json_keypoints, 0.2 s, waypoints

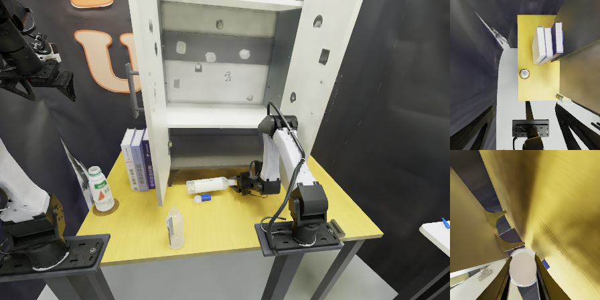R 403 -192 57, 64 63 -44, -52 -7 -85, 31. L 272 357 494, 45 -2 -89, 0 -100 2, 92. Camera -320 -18 683, 84 -15 -52, -14 -99 7
{"right": {"points": [326.8, -267.4, 110.4, 416.7, -190.0, 79.1, 390.1, -193.4, 35.8]}, "left": {"points": [217.7, 358.4, 601.3, 271.8, 300.6, 495.2, 271.4, 412.4, 493.1]}}

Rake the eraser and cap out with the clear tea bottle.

{"right": {"points": [281.5, -244.2, 165.7, 363.4, -174.1, 112.2, 353.1, -177.7, 95.5]}, "left": {"points": [217.7, 358.3, 601.4, 271.8, 300.6, 495.3, 271.5, 412.4, 493.2]}}
